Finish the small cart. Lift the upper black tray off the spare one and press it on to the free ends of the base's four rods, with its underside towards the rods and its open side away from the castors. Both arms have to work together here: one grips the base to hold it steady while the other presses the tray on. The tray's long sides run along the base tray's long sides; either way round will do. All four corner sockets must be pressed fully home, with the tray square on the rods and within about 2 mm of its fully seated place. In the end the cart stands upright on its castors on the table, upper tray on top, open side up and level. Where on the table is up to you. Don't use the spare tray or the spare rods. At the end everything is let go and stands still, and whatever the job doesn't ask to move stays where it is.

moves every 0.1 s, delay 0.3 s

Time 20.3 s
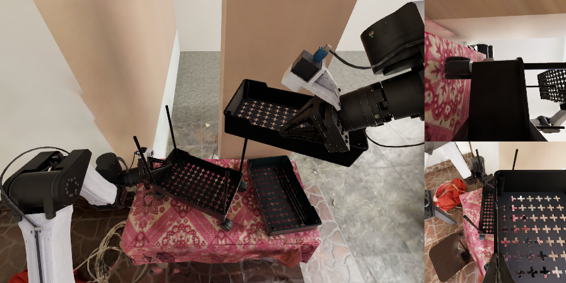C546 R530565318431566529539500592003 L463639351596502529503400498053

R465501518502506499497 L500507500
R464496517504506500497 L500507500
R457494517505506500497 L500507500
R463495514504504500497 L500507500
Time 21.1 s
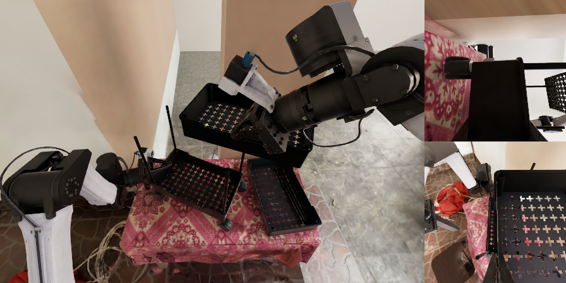C546 R508567318432567528538501592003 L463639351596503529503400498053

R463499513503505500497 L500505498
R464499513503506500497 L501505498
R463500512503505500497 L500504498
R467503508502504499497 L500504498
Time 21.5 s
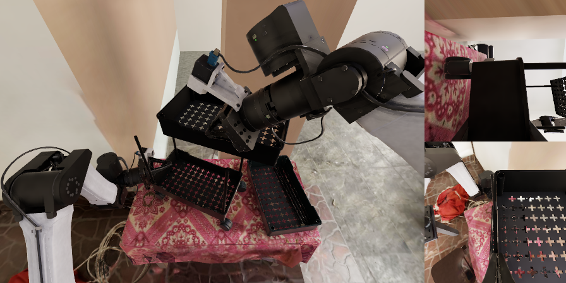C546 R495567320432567528538501592003 L463640352596503528503400499053

R474507508501504498497 L500504498
R480509507501505498497 L501504498
R483508507501505498497 L500503498
R484508506501504499497 L500503498
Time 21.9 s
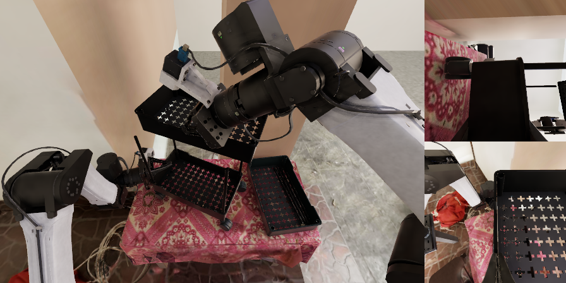C546 R484566321430566529538500592003 L463640352596503528503400499053

R484506507502504499497 L501502498
R487507507502504499497 L501502498
R488506507503504499497 L500502498
R488507506502504499497 L500502498
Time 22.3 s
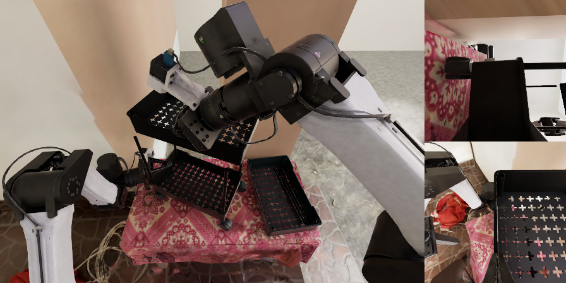C546 R479568321431567529539500592003 L463640352596503528503400499053

R487507507503503499497 L500502498
R487507508502503500497 L501502498
R489506508503503500497 L501502498
R491503509503504501497 L500502498
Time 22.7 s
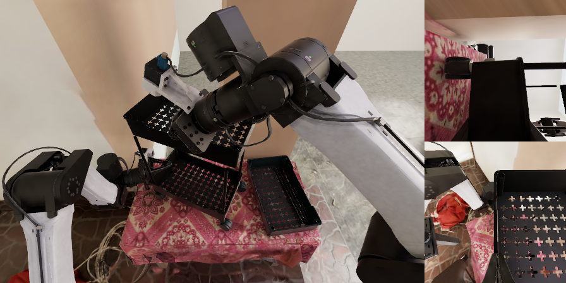C546 R478568320432567529540500592003 L463640352596503528503400499053

R491502509503503501497 L500502498
R493500508504503501497 L500502498
R493498507504503501497 L500502498
R494499507504503501497 L500502498
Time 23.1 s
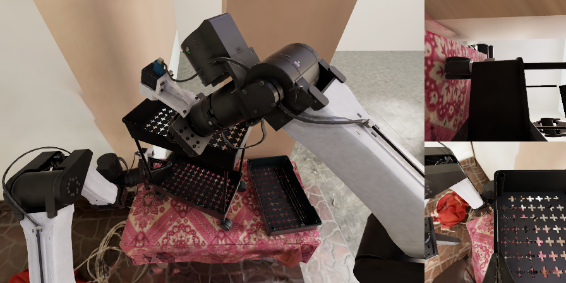C546 R476571320433568528540501592003 L463640352596503528503400499053

R496501505 L500502498
R498502504 L500502498
R500502502 L500502498
L500502498
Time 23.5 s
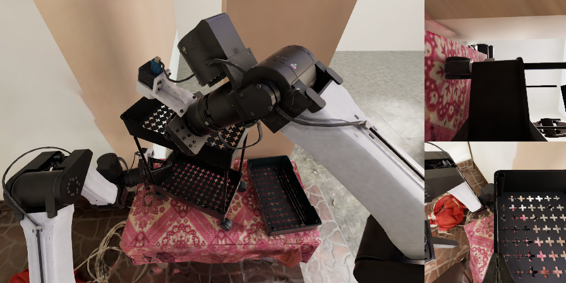C546 R475570321432566532541499591003 L463640352596503528503400499053

L500502498
L500502498
L500502498
L501502498
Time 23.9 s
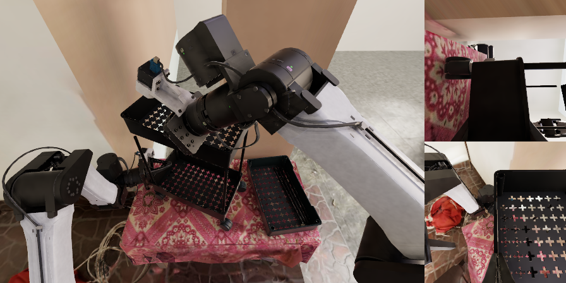C546 R475570322433566533543498590003 L463640352596503528503400499053

L500502498
L500502498
L501502498
R500502500 L501502498
R500505501499499500497 L500502498
R500506502 L500502498
R501502502500499503497 L500502498
R502496502501499504497 L500502498
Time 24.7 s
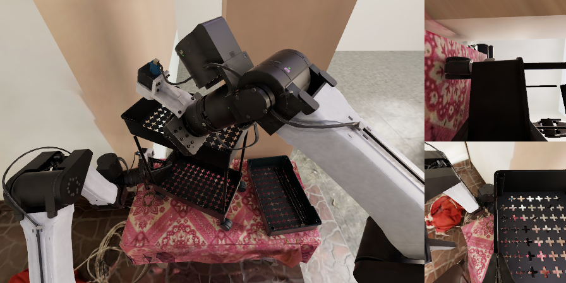C546 R474572322433567533543498590003 L463640352596503528503400499053

R502487500502499505497 L500502498
R502480499503499505497 L500502499
R502480500503499505497 L500502499
R502480500503499505497 L500502499
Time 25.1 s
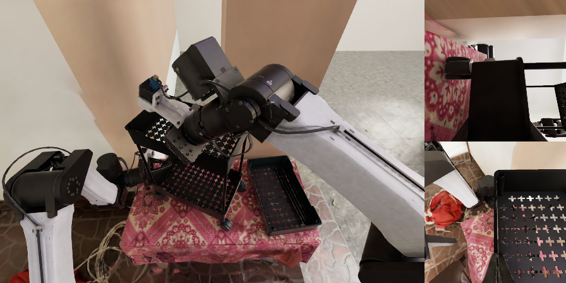C546 R474578322436570531542499591003 L463640352596503528503400499053

R502480500503499505497 L500502499
R502481500503499505497 L500502499
R502482499503500505497 L500502499
R501484499503500504497 L500502499
R501490499502500502497 L500502499
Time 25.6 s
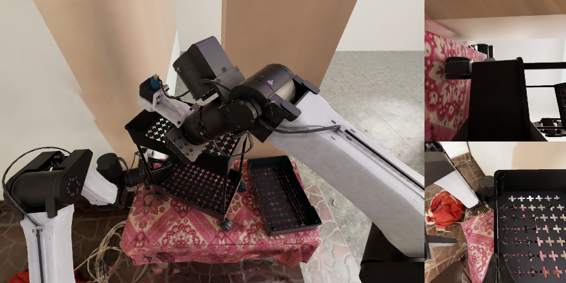C546 R474578322435570530542500591003 L463640352596502528503400499053

L500502499
R500508501 L500502499
R500510500498500497497 L500502499
R500510500498500497497 L500502499
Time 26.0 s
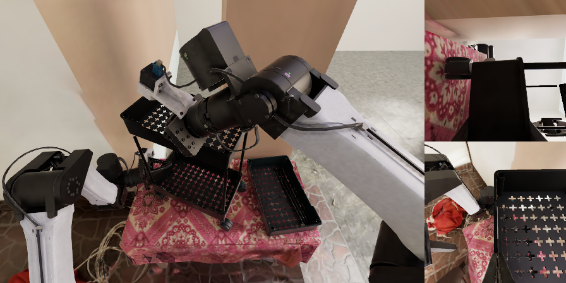C546 R474571322431564533542499591003 L463640352596502528503400498053

R500510500498500497497 L500502499
R500509501 L500502499
R500509501 L501502499
R499508502 L500502499
R498510502 L500502499
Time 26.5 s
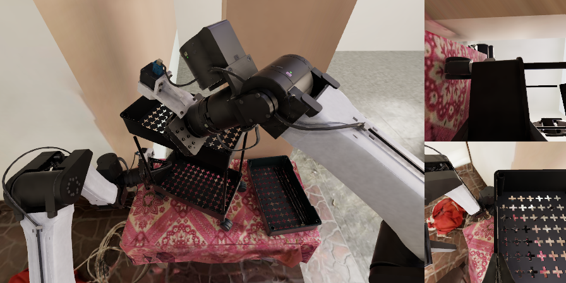C546 R474571322431564533542499591003 L463640352596502528503400498053

R499508502 L500502499
R499504501 L500502499
L500502499
L500502499
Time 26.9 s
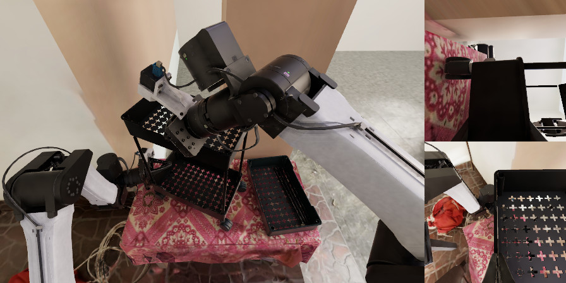C546 R474572322432566532542500591003 L463640352596502528503400498053

L500502499
L500502499
R500500500 L500502499
R501501500 L500502499
R501504500 L500502499
R501506500 L500502499
R501504499 L500502499
R504504497 L500502499
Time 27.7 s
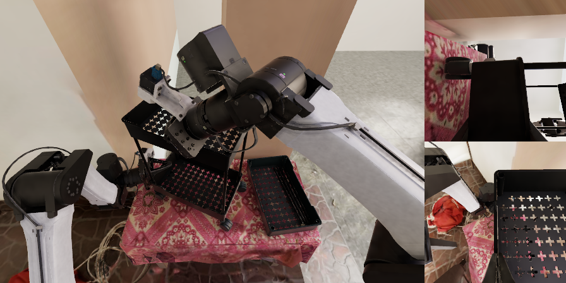C546 R474574322432567531542500591003 L463640352596502528503400498053

R504507497 L500502499
R503509497 L501502499
R503510497 L500502499
R503510497 L500502499
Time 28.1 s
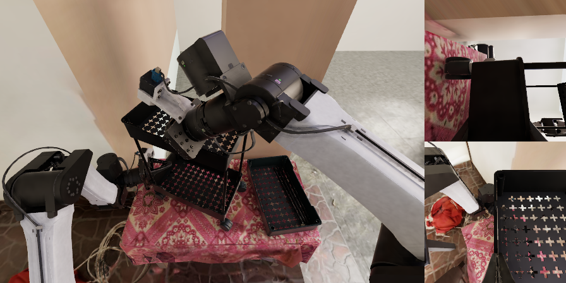C546 R473574323431565532542499591003 L463640352596503528503400498053

R503510497 L500502499
R503510497 L501502499
R503510497 L500502499
R503510497 L500502499
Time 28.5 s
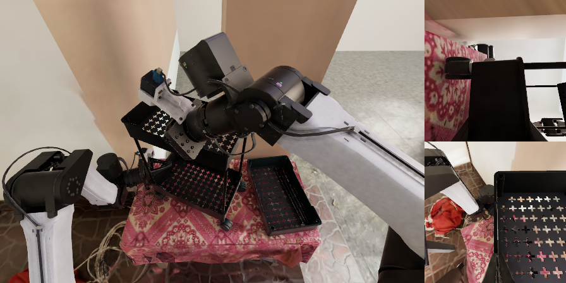C546 R473574323431564533542498591003 L463640352596503528503400498053

R503509497 L500502499
R503509497498500498497 L500502499
R504509498497500498497 L500502499
R503508498497500497497 L500502499
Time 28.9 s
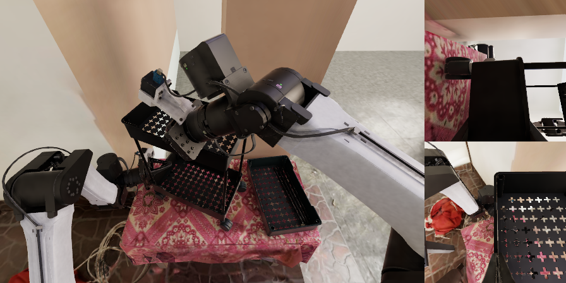C546 R473575323430564533542498591003 L463640352596503528503400498053

R503509498497501497497 L500502499
R503508498497501497497 L501502499
R503505498498500498497 L500502499
R502501498 L500502499
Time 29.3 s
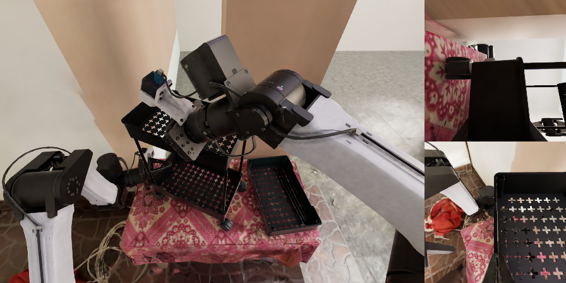C546 R473574323430563533542498591003 L463640352596503528503400498053

R502495499499500500497 L500502499
R502488500500501501497 L500502499
R500485502 L501502499
R501479502502501504497 L500502499
R502479501503501504497 L500502499
R502479501503501505497 L500502499
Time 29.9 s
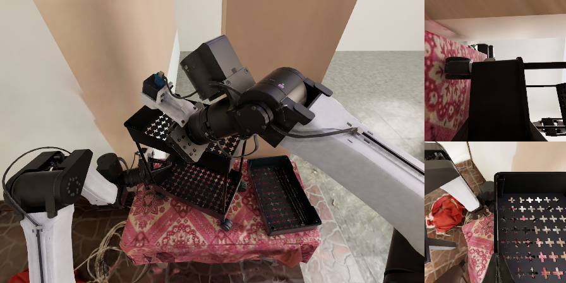C546 R475576322432566532541499591003 L463640352596502528503400498053

R501480501503501505497 L500502499
R501480502503501505497 L500502499
R501480502503501505497 L500502499
R501480502503501505497 L500502499
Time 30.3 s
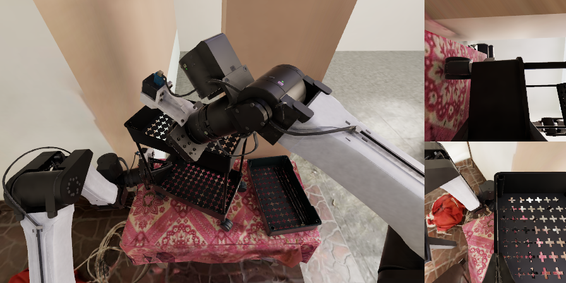C546 R475575322432567531542499591003 L463640352596502528503400498053

R501480502503500505497 L499502499
R500481502504500505497 L499502500
R499484503504500504497 L499502500
R498488502503500504497 L499502501
R498489502503500503497 L498502501
